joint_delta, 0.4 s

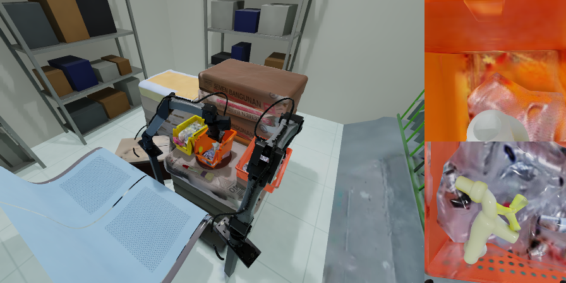R joints 11 110 113 -92 -10 -107, 345 -305 189, -2 17 -98, 89 46 6, 81. L joints -56 128 120 -74 -20 -65, 303 45 111, 34 9 -94, 17 -98 -3, 40. Camera -290 -566 841, 50 56 -66, 74 -67 0

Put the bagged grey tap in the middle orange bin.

R500500500500500500501 L499498489507489500515
